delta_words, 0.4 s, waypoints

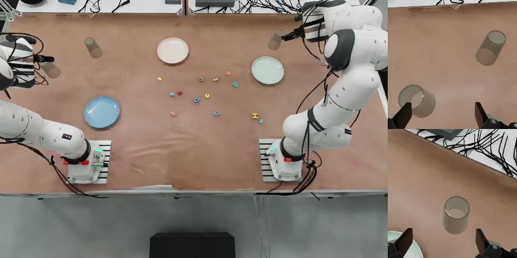R 554 1024 940, -32 79 51, 84 0 54, 89. L -781 1001 746, 7 82 57, 99 -2 -11, 89. Camera 1193, 1 94 33, 100 -1 0

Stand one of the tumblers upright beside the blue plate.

R right 15 down 38 away 23 tipaway 8 ccw 7 tipleft 6 L left 62 down 49 near 6 tipaway 10 cw 3 tipright 1
